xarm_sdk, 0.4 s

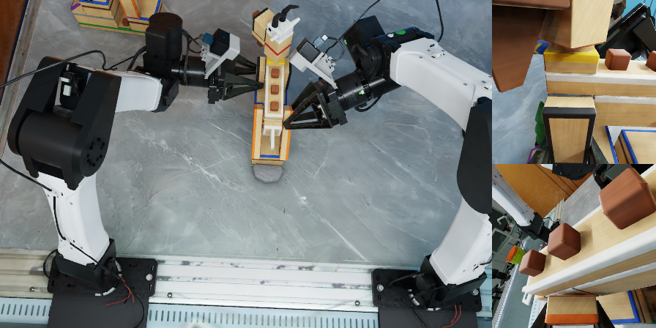R 278 -31 145, -34 88 -33, 71 1 -71, 32. L 376 33 118, 1 -99 -11, -100 -1 2, 31. Camera -30 42 792, 32 0 -95, 4 -100 1
right.set_servo_cartesian([278.0, -31.1, 144.7, -115.3, -38.7, 37.7])
right.set_gripper_position(290)
left.set_servo_cartesian([375.8, 32.7, 118.2, 171.2, -83.3, -80.6])
left.set_gripper_position(282)

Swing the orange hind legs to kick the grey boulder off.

right.set_servo_cartesian([278.3, -30.6, 148.3, -115.5, -38.3, 38.0])
right.set_gripper_position(0)
left.set_servo_cartesian([375.6, 32.2, 120.4, 173.5, -83.6, -83.0])
left.set_gripper_position(0)
